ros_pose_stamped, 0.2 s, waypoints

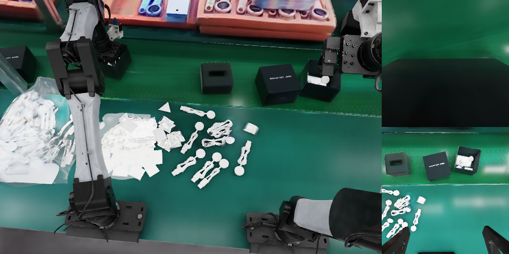R 275 -276 317, 47 0 -88, 0 -100 0, 95. L 517 344 9, 7 0 -100, -23 -97 -1, 38. Camera -104 2 717, 48 4 -88, 9 -100 0
right_pose: {position: {x: 0.2753, y: -0.2762, z: 0.3169}, orientation: {x: -0.970, y: 0.002, z: -0.243, w: 0.001}}
right_gripper: {position: 0.0946}
left_pose: {position: {x: 0.5171, y: 0.3437, z: 0.0091}, orientation: {x: -0.992, y: 0.118, z: -0.035, w: 0.002}}
left_gripper: {position: 0.0383}

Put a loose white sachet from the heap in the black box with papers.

right_pose: {position: {x: 0.2753, y: -0.2762, z: 0.3170}, orientation: {x: -0.970, y: 0.002, z: -0.243, w: 0.001}}
left_pose: {position: {x: 0.5192, y: 0.3439, z: 0.0183}, orientation: {x: -0.992, y: 0.118, z: -0.043, w: 0.004}}
left_gripper: {position: 0.0374}
